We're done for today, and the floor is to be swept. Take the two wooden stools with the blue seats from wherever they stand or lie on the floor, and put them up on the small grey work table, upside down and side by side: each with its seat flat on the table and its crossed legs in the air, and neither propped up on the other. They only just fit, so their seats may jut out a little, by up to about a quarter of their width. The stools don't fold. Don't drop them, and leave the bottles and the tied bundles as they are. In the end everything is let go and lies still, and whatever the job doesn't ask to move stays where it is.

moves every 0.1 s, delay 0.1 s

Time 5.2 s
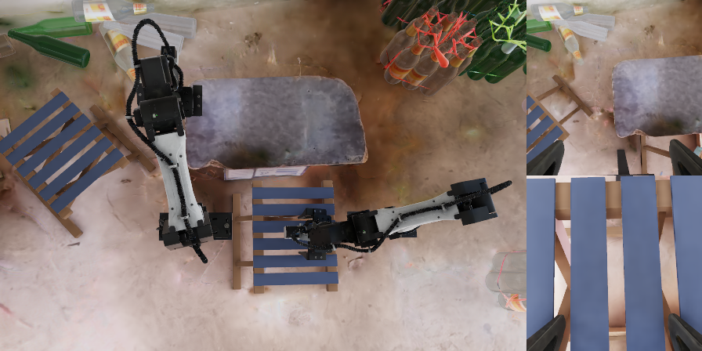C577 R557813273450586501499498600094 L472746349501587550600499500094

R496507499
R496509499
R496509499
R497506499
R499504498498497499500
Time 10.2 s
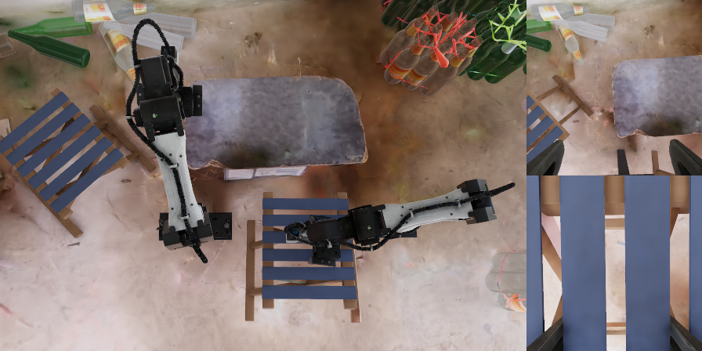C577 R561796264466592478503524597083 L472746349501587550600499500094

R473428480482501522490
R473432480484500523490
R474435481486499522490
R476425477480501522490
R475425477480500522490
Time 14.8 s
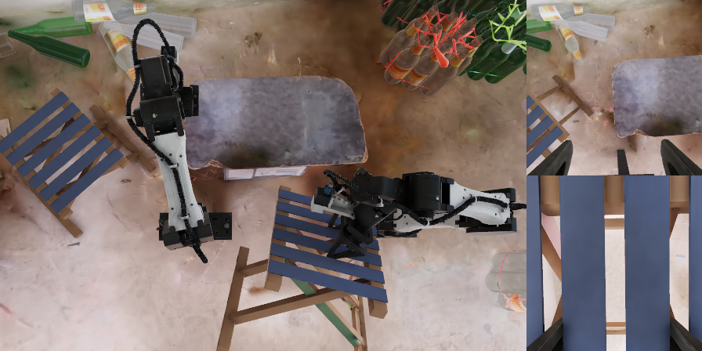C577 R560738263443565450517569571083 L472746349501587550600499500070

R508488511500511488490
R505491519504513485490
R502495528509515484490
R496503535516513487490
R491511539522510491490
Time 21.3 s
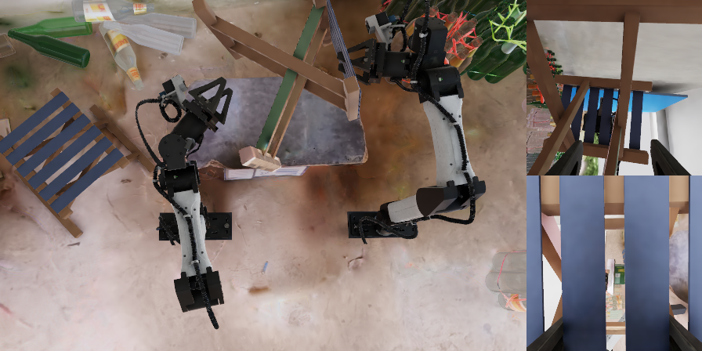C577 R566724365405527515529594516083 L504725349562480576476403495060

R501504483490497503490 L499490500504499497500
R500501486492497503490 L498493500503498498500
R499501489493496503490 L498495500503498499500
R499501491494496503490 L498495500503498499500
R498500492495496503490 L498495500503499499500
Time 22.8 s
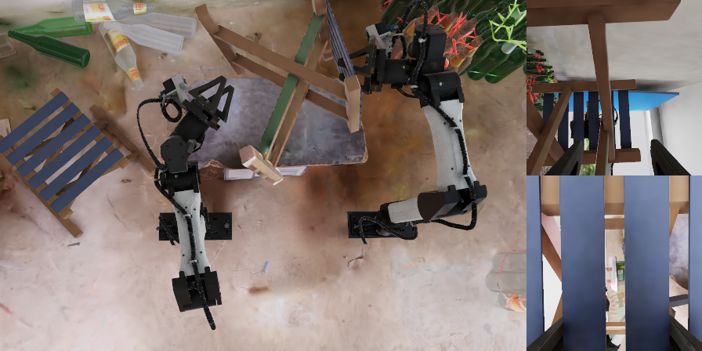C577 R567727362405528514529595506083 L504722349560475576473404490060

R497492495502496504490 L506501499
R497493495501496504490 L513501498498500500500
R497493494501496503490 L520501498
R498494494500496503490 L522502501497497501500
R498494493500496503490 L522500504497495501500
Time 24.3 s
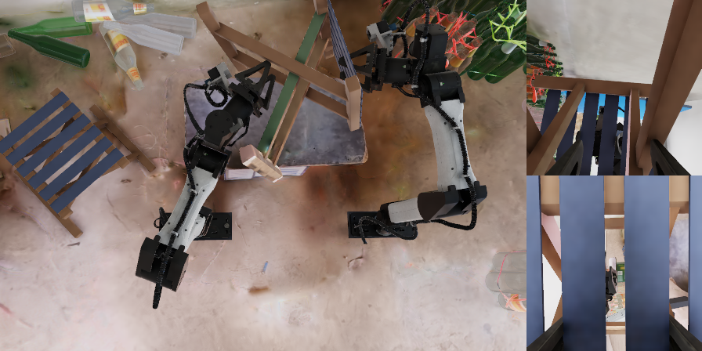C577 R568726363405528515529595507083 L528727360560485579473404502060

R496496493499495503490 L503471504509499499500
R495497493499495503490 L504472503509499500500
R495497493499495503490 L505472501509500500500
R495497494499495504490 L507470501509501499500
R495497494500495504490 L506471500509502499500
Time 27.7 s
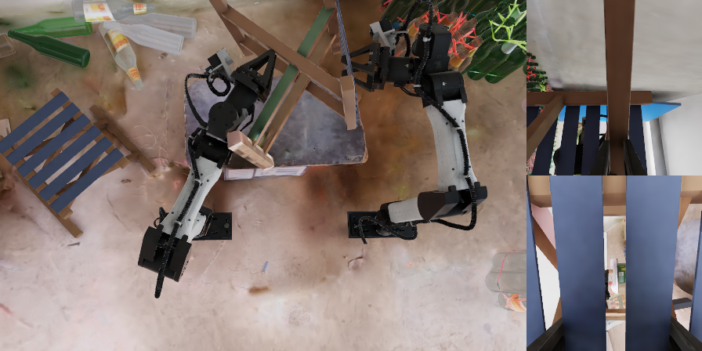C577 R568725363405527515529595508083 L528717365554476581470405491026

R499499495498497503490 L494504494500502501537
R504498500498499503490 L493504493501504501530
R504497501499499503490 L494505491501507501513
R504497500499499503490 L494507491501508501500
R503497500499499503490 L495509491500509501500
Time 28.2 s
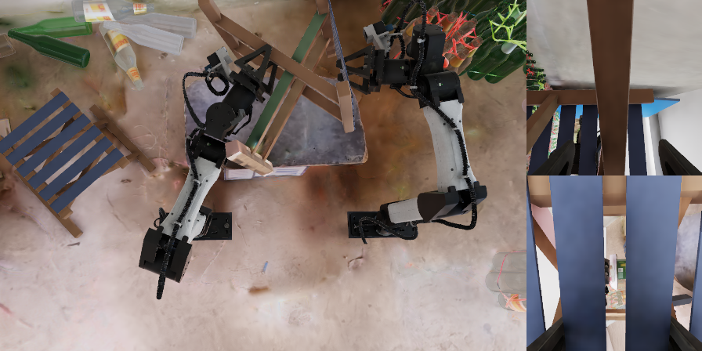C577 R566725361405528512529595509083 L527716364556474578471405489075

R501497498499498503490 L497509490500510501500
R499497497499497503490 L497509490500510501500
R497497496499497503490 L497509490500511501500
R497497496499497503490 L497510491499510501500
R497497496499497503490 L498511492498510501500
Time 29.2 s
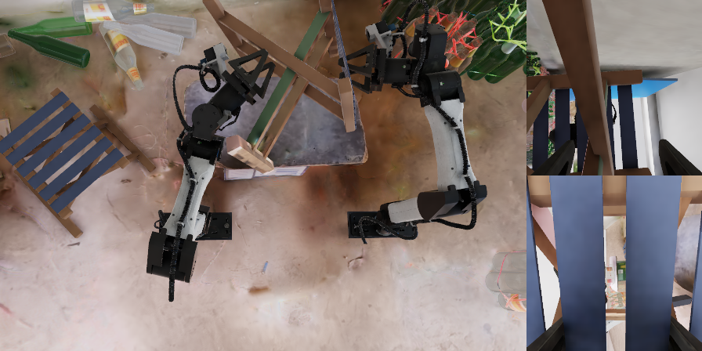C577 R567726362405528513529595507083 L526714360568470567471405487075

R498494495500497503490 L498513501495501500500
R498495495500497503490 L498507500497500500500
R498495495500497503490 L499503499
R498495495500497503490
R498495494500497503490
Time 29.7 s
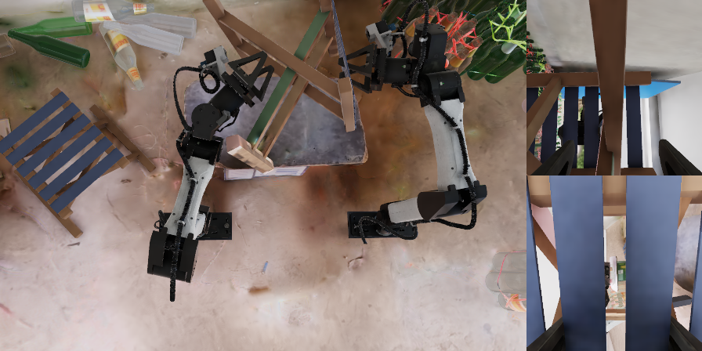C577 R567726362405528513529595507083 L525718361569472567471405491075

R498495494500497503490
R499496494500497503490 L499502501
R499495494500496503490 L500503501
R499494493500496503490 L500503502
R498493493500496503490 L500503501
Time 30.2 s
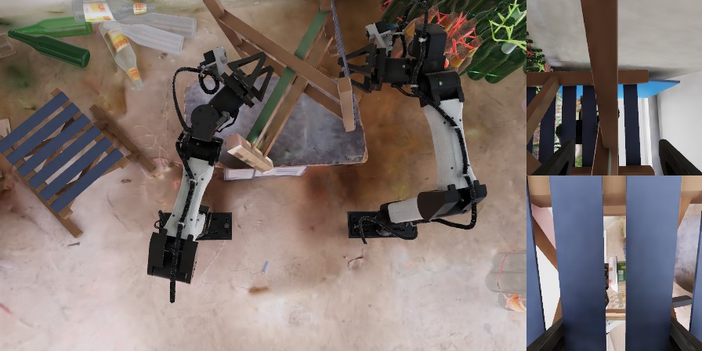C577 R567726363405528514529596507083 L525718360569472567471405491075

R498494493500496503490
R498494493500496503490
R498494493500496503490
R498494493500496503490
R498494493500496503490
R498494493500496503490 L502499503
R498494493500496503490 L505499506500498500500
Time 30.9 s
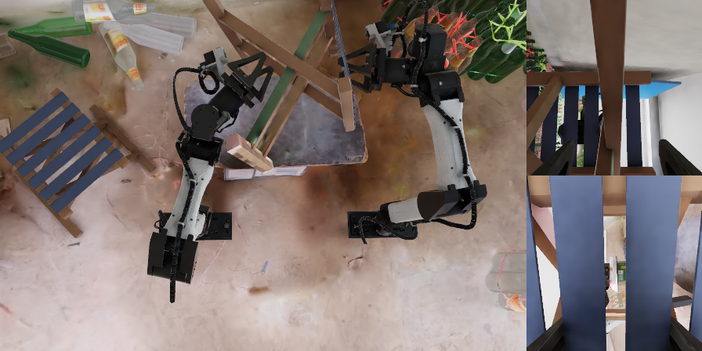C577 R567726363405528514529595507083 L525718360569473567471405492075

R498494493500496503490 L508498509
R498493493500496503490 L510497513500497500500
R498493494500497503490 L508496513500497500500
R498493494500497503490 L507492513501497500500
R498492494500497503490 L505488511503497500500
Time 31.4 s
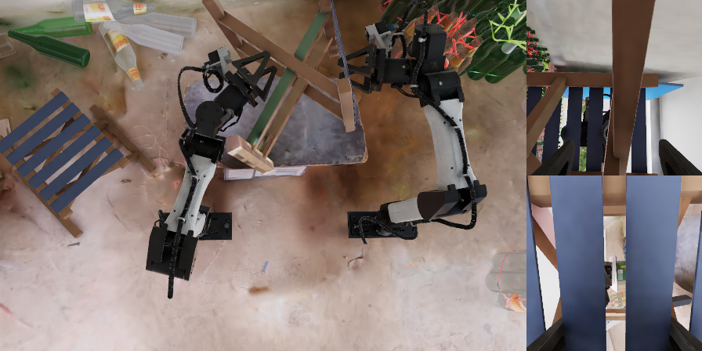C577 R567727362405528513529595507083 L527720362569475568471405495075

R498492494500497503490 L507487511503497500500
R498492494500497503490 L508488511503497500500
R498493495500497503490 L508488512503497500500
R498494495500497503490 L508488512503498500500
R498495495499497503490 L506489510503498500500
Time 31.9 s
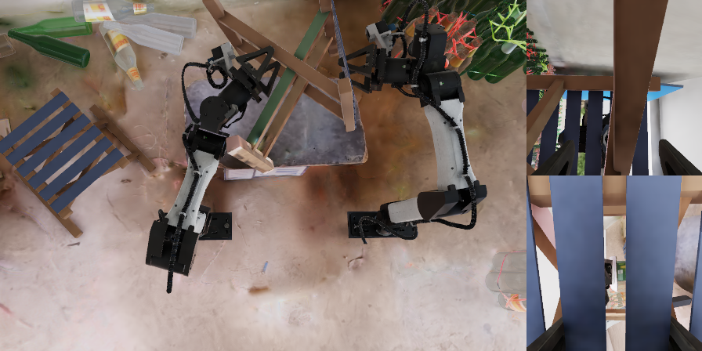C577 R567726362405528513529595508083 L529719365569475568471405494075

R498495495499497503490 L504490508503498500500
R499495495499497503490 L503490506503498500500
R498495495499497503490 L503490505503498500500
R498496495499497503490 L503490505503498500500
R498496495499497503490 L503490505503498500500
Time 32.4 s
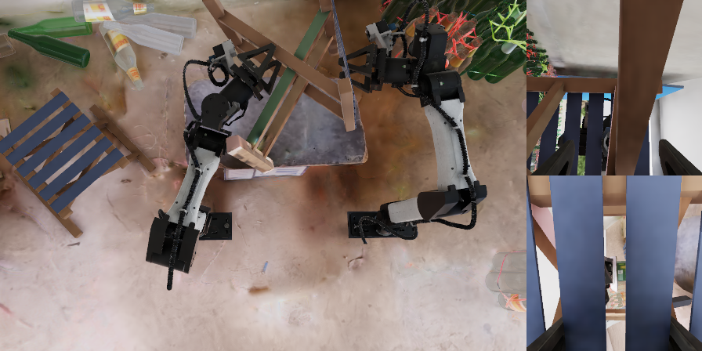C577 R567726362405528513529595508083 L530718366568475569471405494075

R499496495499497503490 L502492504503498500500
R498496495500497503490 L500496503
R498496495500496503490 L500498502
R498496495500496503490 L500498500
R498496495500496503490 L500497499
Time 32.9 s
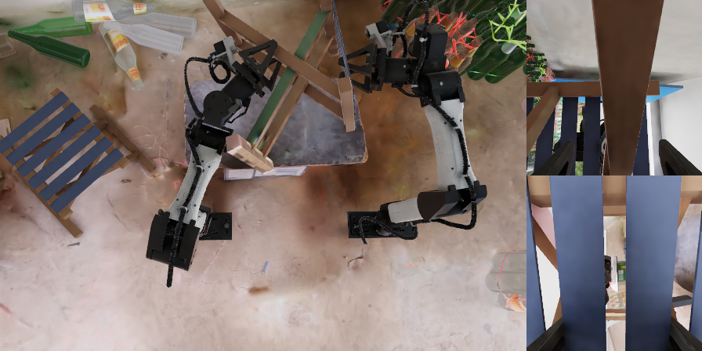C577 R567726362405528513529595507083 L531717367567474570471405492075

R498496494500496503490 L500497499
R498496495500496503490 L500497499
R498496495500496503490 L500497499
R498496494500496503490 L500498499
R498496494500496503490 L500498499
R498496494500496503490 L500498499
R498496494500496503490
R498496494500496503490
R498496495500496503490
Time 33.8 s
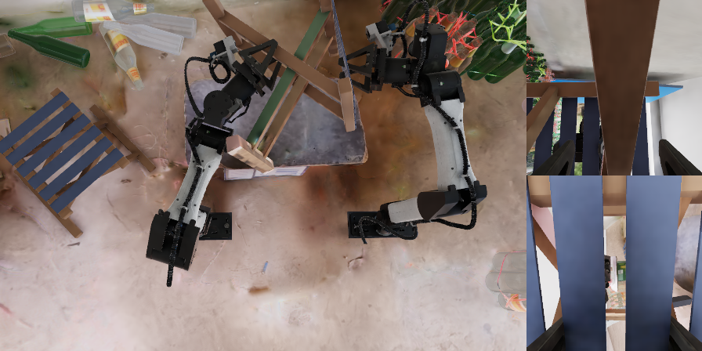C577 R567726362405528513529595508083 L531717367567474569471405492075

R498496495499497503490
R498496495499497503490 L500499499500500500460
R497495495499497503490 L500500499500500500460
R497495495499497503490 L500500499500500500460
R498496495499497503490 L500500499500500500463
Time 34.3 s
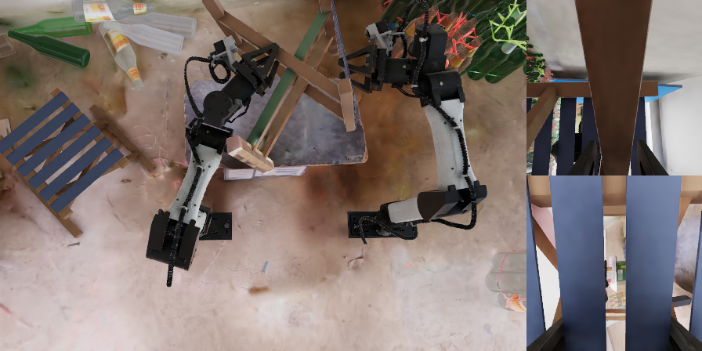C577 R567726362405528513529595508083 L531716367567473569471405491028

R498496495499497503490 L500500500500500500472
R498496495499497503490 L500500500500500500482
R498496495499497503490 L500500499500500500482
R498496495499497503490 L500500499500500500482
R498496495499497503490
R498496495499497503490
R498496496499497503490
R498496496499497503490
R498496495499497503490
R498496495499497503490
R498496495499497503490
R499496496499497503490
R500507500496500500514 L498490496504500499490
R502518503492502497509 L496479493507500497490
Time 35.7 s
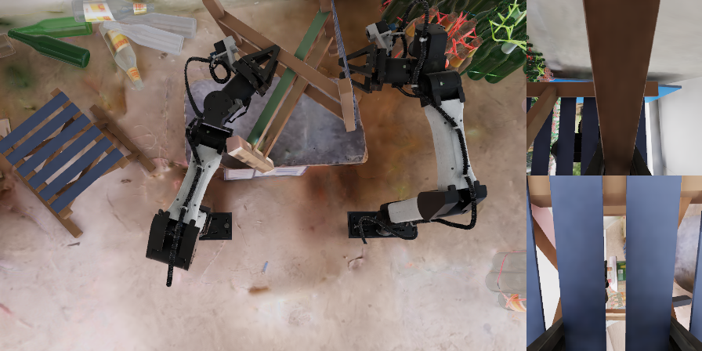C577 R567726362405528513529595508083 L531716367567473569470405492018

R502525505490503495508 L495472490510499495490
R505537509490506490500 L493466488512499495490
R507537510491507489500 L493464487513499494490
R509537510492508489500 L493463487514499494490
R519534513493511489500 L493461486515499494490
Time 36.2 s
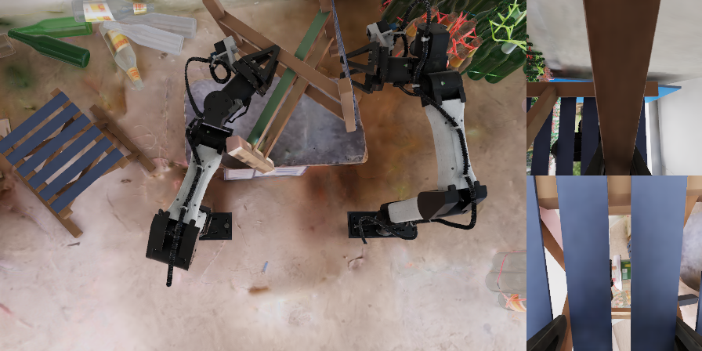C577 R567724362404525512526596505092 L531716367567473569470405493018

R529532514493515489500 L492459485516499494490
R540528516494518490500 L492459485516499494490
R549525517496522489500 L491460486516498494490
R540526514496519489500 L490463487514496496490
R527534512493515489500 L489463487512493496490
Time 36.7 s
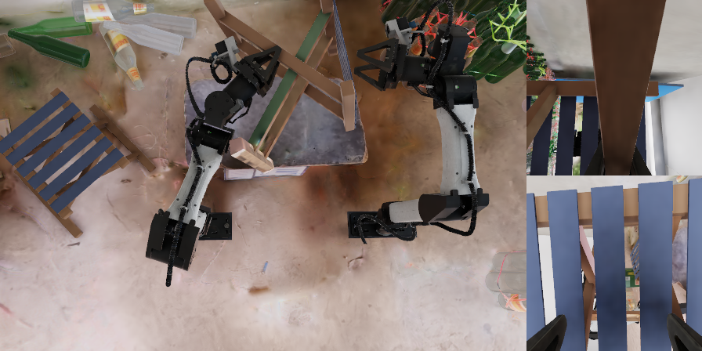C577 R576718363405520522523597509092 L532718367568476570473404492018

R518544517489513489500 L485456487512490495490
R518550523487514488500 L482448487514487495490
R521550524487516488500 L479444487515484497490
R520552524486516487500 L478432484519487493490
R517553523485515487500 L479418480523491489490
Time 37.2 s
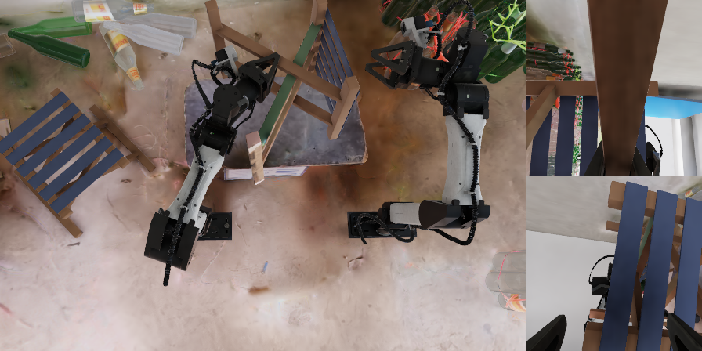C577 R580712361404516525520596517092 L532734371563500578492401506018

R514555522484514487500 L481404478527495484490
R513556523483514487500 L484395476530498481490
R514556523483514487500 L487391474532500479490
R514556523483514487500 L488389474532501479490
R513555523484514487500 L489393475531501480490
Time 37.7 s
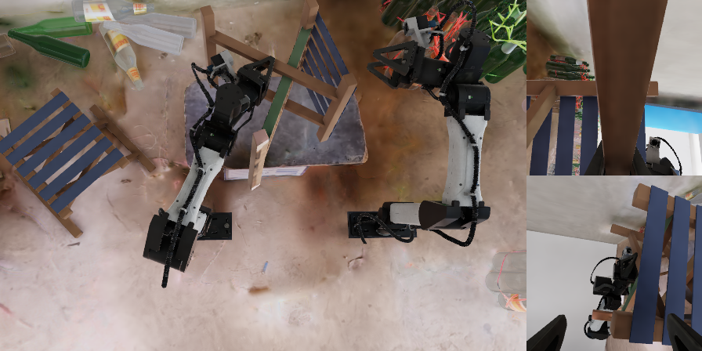C577 R581712361405515526520596518092 L530738371558507581497401510018

R513554522483514488500 L491401479530501481490
R512549520484513489500 L494416483526501483490
R514535515488513490500 L494443491520496492490
R516521510494513490500 L495472499512492503490
R517511507498512491500 L493494506505488512490
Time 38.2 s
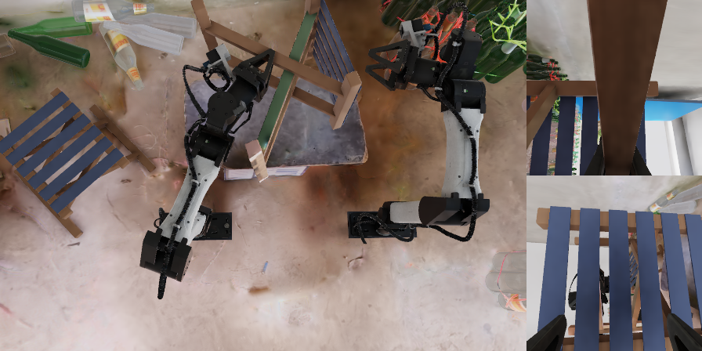C577 R583722366407523529526596508092 L528718366557488581487401495018

R517507505500512491500 L493509510500487519490
R517504503501511491500 L492519513497486524490
R516503501502511490500 L493522513497488527490
R516502500502511490500 L495522513497490528490
R517503499503512488500 L499518514498493529490
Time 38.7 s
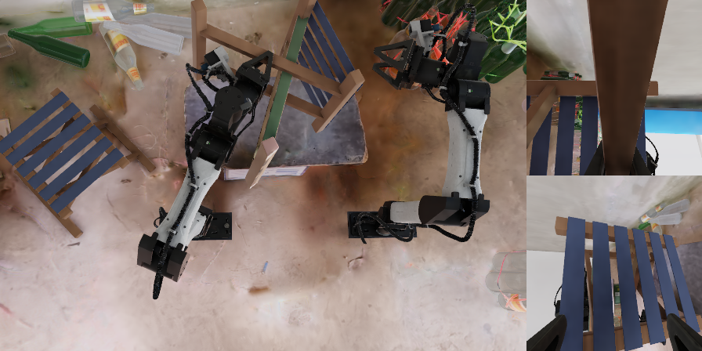C577 R587724368410526536531595509092 L526723366549507587508400503018

R518503498503512487500 L502517516499496530490
R518504496503513486500 L504516518500499531490
R518504494503512485500 L505516517500501532490
R518504493503512485500 L504516516501502533490
R519505493502512485500 L504516515501503534490
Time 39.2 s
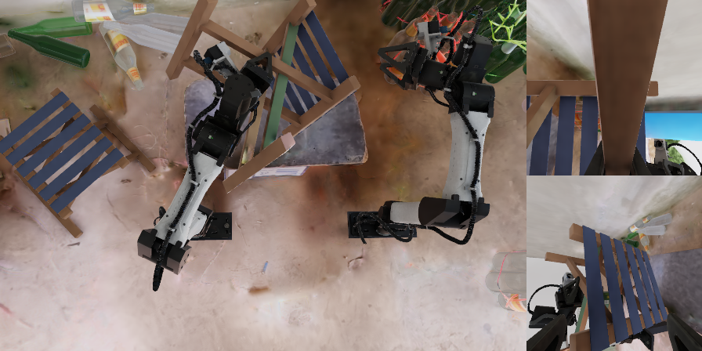C577 R592726369417533544542590511092 L525725367541528587539409511018

R518505494502511486500 L502522515501504534490
R518504494502510487500 L501528516500505535490
R517503494501510488500 L499537517497505536490
R516502493501510489500 L499545518495505537490
R515501493501510489500 L499551518493506538490
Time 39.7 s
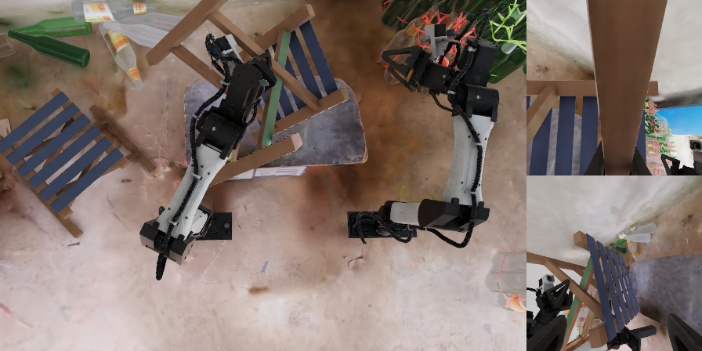C577 R596728369422538549549586511092 L524727368535540585561422512018

R515501493501510489500 L498554518492507538490
R516502493501510489500 L496557518491507538490
R516503493500510489500 L495558518491508539490
R517504494500509489500 L494562517490509540490
R516504493499509489500 L493565517489510540490
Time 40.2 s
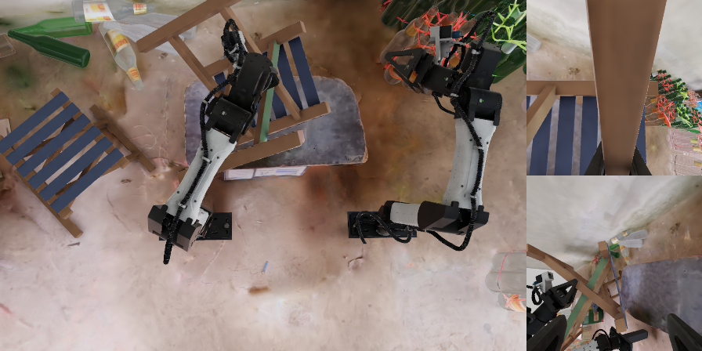C577 R599728369426542553555583511092 L524739371525557578581443516018

R517504493499509489500 L492570515487511541490
R516503493500510489500 L489574513486512541490
R514501493500509491500 L489562508488511535490
R514500493500509491500 L487564505487511535490
R514501493500508491500 L485566503487511534490
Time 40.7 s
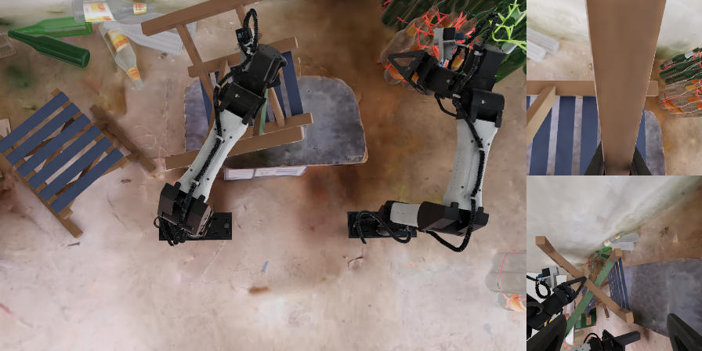C577 R602730369430545556560580510092 L524753375516569571592464514018

R513502493499508491500 L484566502487510533490
R512502493499508491500 L483570500486509533490
R511501492499508491500 L482570498486509531490
R511500492499508492500 L481570496486508531490
R511500492499508492500 L480569495486508530490
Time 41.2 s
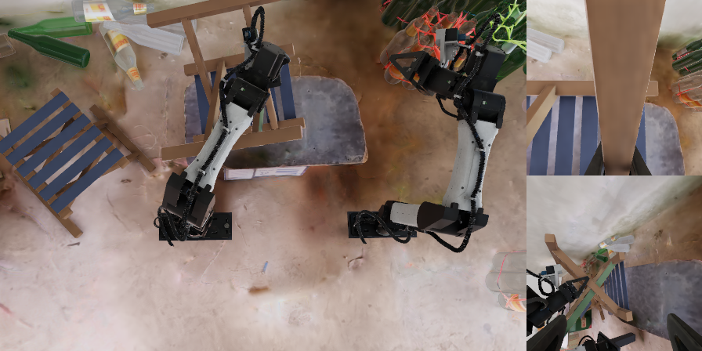C577 R604731369433547557563577510092 L525760377513574566596473511018

R510499492499507493500 L480564495487508528490
R510499492499507493500 L480561495488507527490
R510498492499507493500 L480558494489507526490
R510498492499507493500 L480559494489507526490
R510498492500507493500 L480560494489507526490
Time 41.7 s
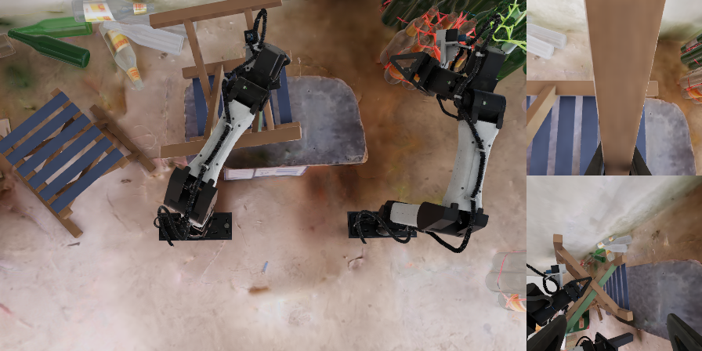C577 R604732369435549558565576508092 L525765378511576564597477511018

R509497493500506494500 L479561493488507526490
R508497495501506494500 L479560493488507526490
R507498496500506495500 L479557493489507526490
R507498496500505495500 L479554492489507526490
R507498496500505496500 L479552492489507526490
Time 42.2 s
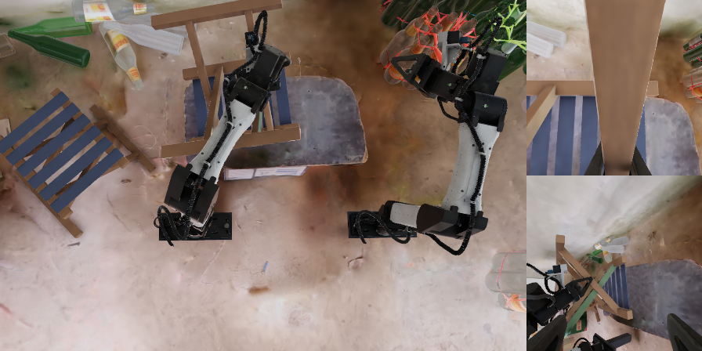C577 R605731368437550559566575508092 L525768378510577563597478511018

R506498497500504496500 L478551492489507526490
R504498498500503497500 L478551492489507526490
R503498500 L478551492489506525490
R501498500 L479547491490506524490
L481535491492506520490
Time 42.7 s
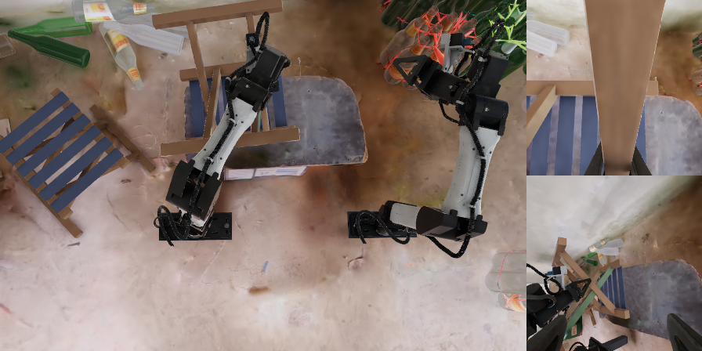C577 R607731367441553561569572505092 L523774378506580560598485510018

L485517492496506515490
L489502495499505511490
L491498496500504508490
L494498496499503506490
L496499495498502503490
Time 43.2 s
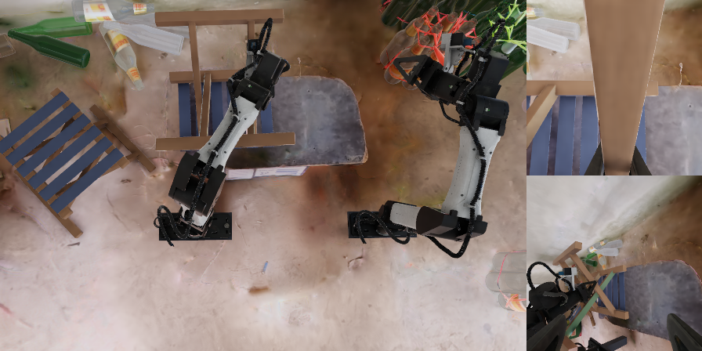C577 R607731367441553562570572505092 L520781377498583556600499506018

L497499495
L498498496
L499497498
L500496500
L501496500
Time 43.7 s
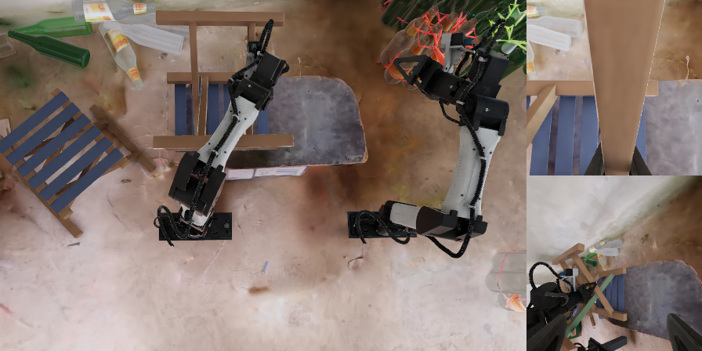C577 R607731367441553562570572505092 L519782376496584554600502505018

L501496501
L501496501
L502499501501499498490
L503502501501498498490
L503503501501498498490
L502506502501497498490
L502508502501497497490
L502509502501497498490
L502512503501498498490
L503514503501498498490
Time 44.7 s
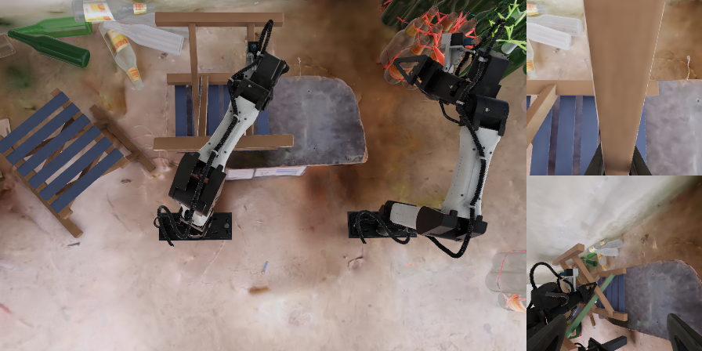C577 R607731367441553562570572505092 L519783375496584554600501506018

L503513504502498498490
L503514504502498498490
L503515504502498498490
L503513504502498498490
L503513504502498498490
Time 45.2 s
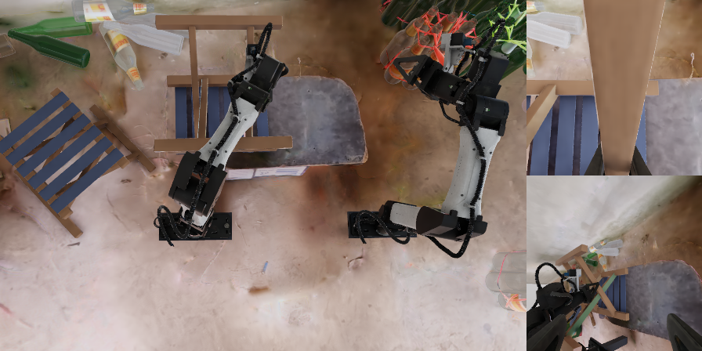C577 R607731367441552561569572505092 L519786375496584554600501506018

L503514504502498498490
L503513504502498498490
L503514504501498498490
L503515504501498498490
L503515504502498498490
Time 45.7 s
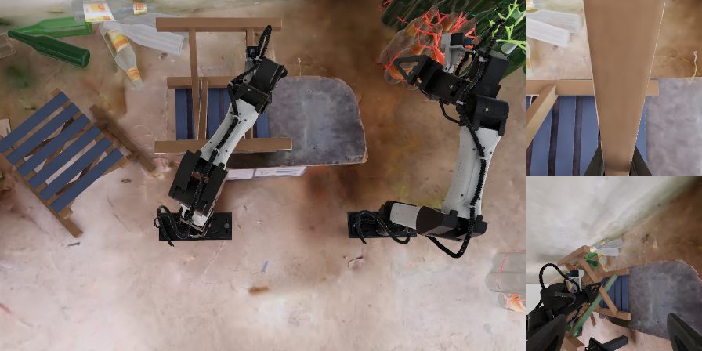C577 R607731367441552561569572505092 L519788375496584554600501506018

L503517504501498498490
L503518503
L503517504501498498490
L503519504501498498490
L503522503501498498490
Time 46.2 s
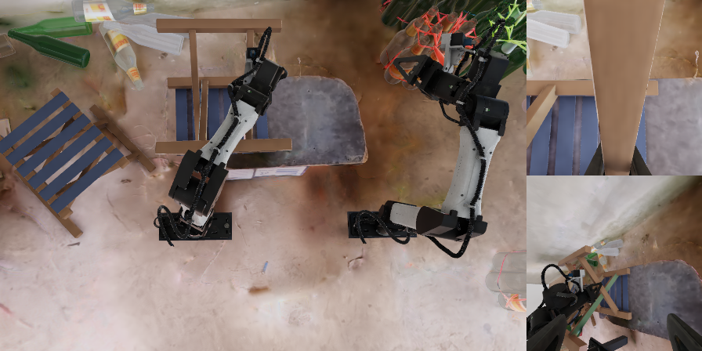C577 R607731367441552561569572505092 L519789375496584555600501506018

L503522503500498497490
L503521503500498497490
L503520502499498497490
L503520501499498497490
L504520501499498497490
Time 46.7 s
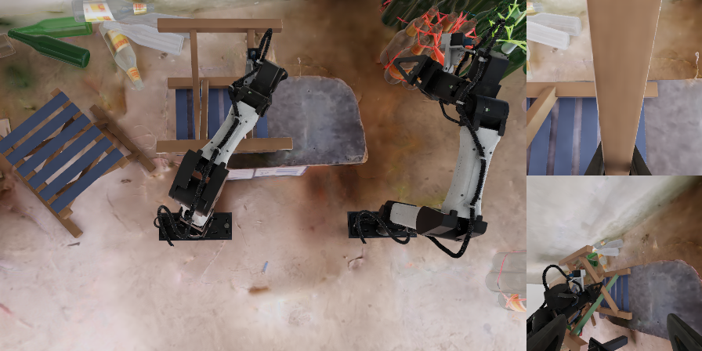C577 R607731367441552561569572505092 L519790376496583556600502506018

L503520501499498497490
L503519501498498497490
L500500500500500500490
hold
hold
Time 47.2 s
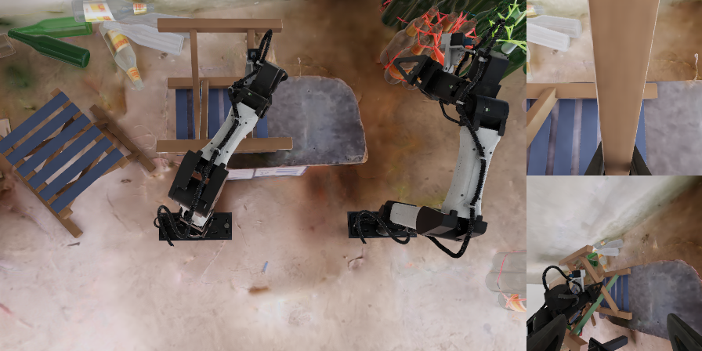C577 R607731367441552561569572505092 L519790376496582557600501506018

hold
L500501500500500500540
L500501500500500500540
L501502499499500500540
L502506493495501499534
L502508492494502499528
L502508492495502499512
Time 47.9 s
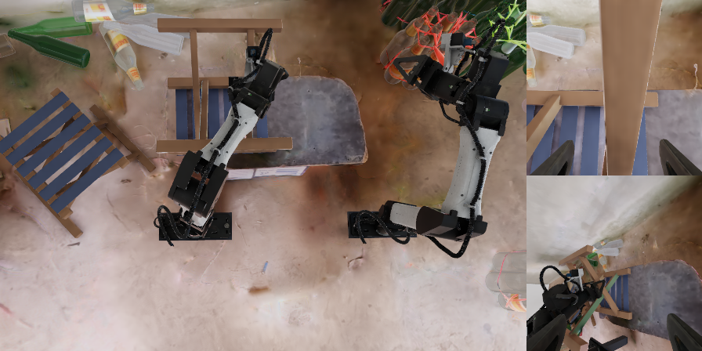C577 R607731367441552561569572505092 L519788378494579561600502507082

L502507492495502499500
L502507492495501499500
L501507493495501499500
L501505494496501499500
L501504497
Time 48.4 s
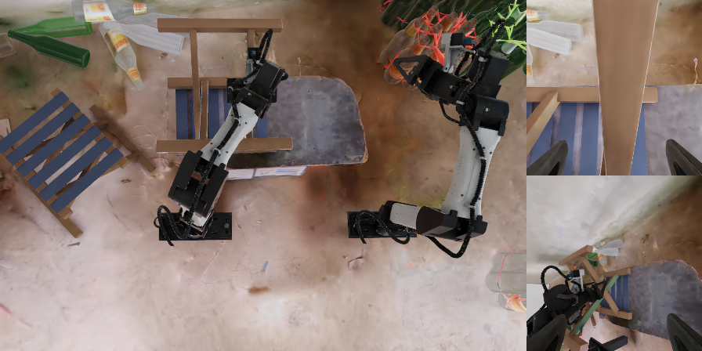C577 R607731367441552561569572505092 L519789377495581559600502506088

L500502499
hold
L500491494499500501500
L500482487498500501500
L501466477
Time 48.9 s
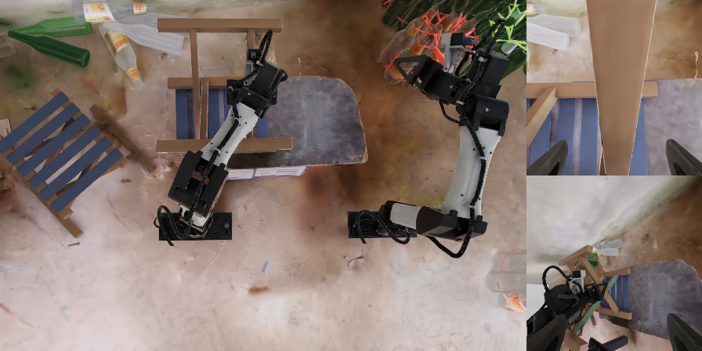C577 R607731367441552561569572505092 L519790375495583556600502505088

L502451470500500500500
L503438461
L500434456
L472451471498484502500
L444470487495471504500
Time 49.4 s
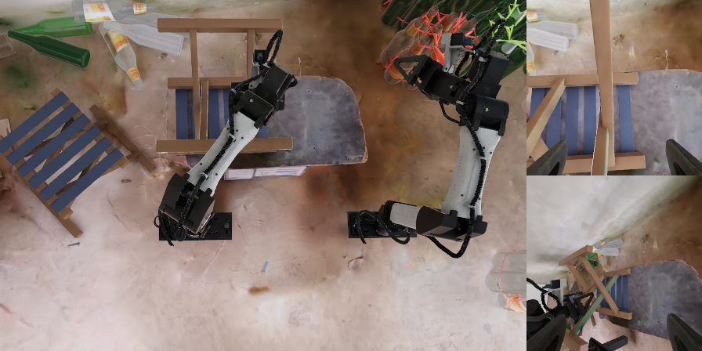C577 R607731367441552561569572505092 L523768364501582557600498502088

L417494503493459504500
L406506511493453504500
L405514508495453502500
L409515505496454501500
L411514497498455500500
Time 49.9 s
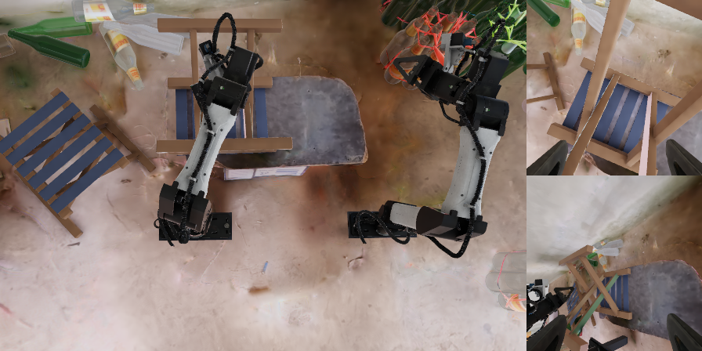C577 R607731367441552561569572505092 L489763365474585545584496555088

L411515491498456500500
L412516484498456500500
L413518479498455499500
L416521475497455499500
L419523473497455499500
